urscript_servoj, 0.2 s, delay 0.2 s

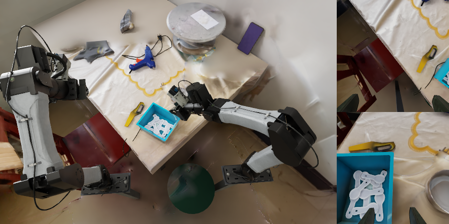R joints 40 88 50 -5 -13 -7, 291 -11 123, 40 64 -66, 81 -58 -7, 43. L joints 12 77 100 -84 6 11, 279 354 316, 48 0 -88, -1 -100 -1, 92. Camera -121 28 870, 47 -1 -88, -7 -100 -2
servoj([0.7068, 1.5360, 0.8727, -0.0811, -0.2321, -0.1160]) # right
rq_move(136) # right
servoj([0.2166, 1.3507, 1.7401, -1.4647, 0.0982, 0.1974]) # left
rq_move(0) # left

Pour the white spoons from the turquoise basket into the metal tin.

servoj([0.7260, 1.5872, 0.8515, 0.0017, -0.2078, -0.0900]) # right
rq_move(134) # right
